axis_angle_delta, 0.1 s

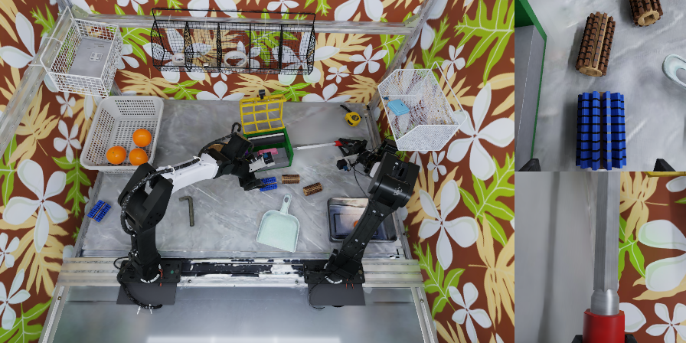R 488 -385 69, 72 66 -20, 23 5 97, 24. L 319 -56 88, 13 -64 -76, -98 -20 -1, 70. Camera -161 -26 981, 49 -2 -87, 0 -100 2

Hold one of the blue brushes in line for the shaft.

right position: 0.0 0.0 0.0; rotation: -0.44 -0.88 -0.19 0.1; gripper: 1.8
left position: 0.2 -1.6 -2.9; rotation: 0.58 0.55 0.60 1.5; gripper: 7.0
